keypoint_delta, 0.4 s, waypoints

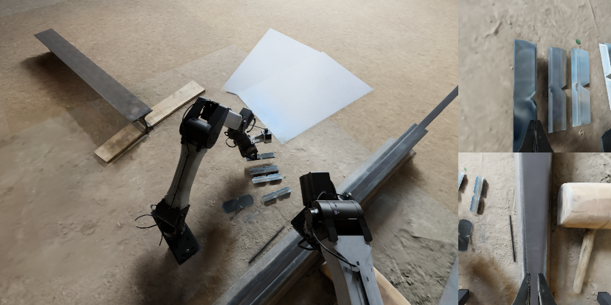R 221 624 171, 23 96 16, 63 -2 -78, 10. L 112 858 565, 49 86 -15, 18 -27 -95, 3. Camera 902, 0 82 57, 100 0 0

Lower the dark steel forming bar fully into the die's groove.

R500500500497500504503500497 L501505499499502505500500496
